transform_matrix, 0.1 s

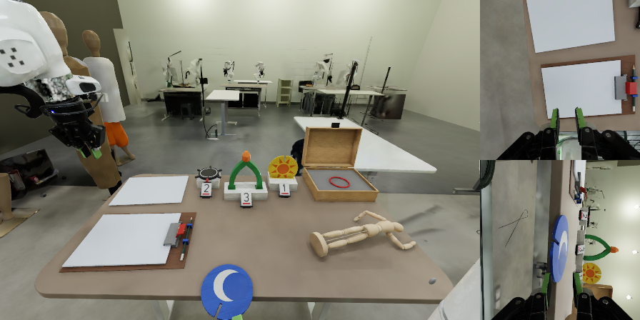R 119 2 27, 95 23 -22, 21 8 97, 30. L 415 440 304, 18 0 -98, 2 -100 0, 22. Camera -87 5 555, 89 0 -46, 1 -100 1
right matrix: -0.238 0.209 0.949 0.119 0.971 0.079 0.226 0.002 -0.027 0.975 -0.221 0.027; gripper: 0.030
left matrix: 0.983 0.016 0.181 0.415 0.016 -1.000 0.000 0.440 0.181 0.003 -0.983 0.304; gripper: 0.022

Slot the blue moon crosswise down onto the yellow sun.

right matrix: -0.190 0.040 0.981 0.118 0.982 0.018 0.190 0.005 -0.010 0.999 -0.042 0.007
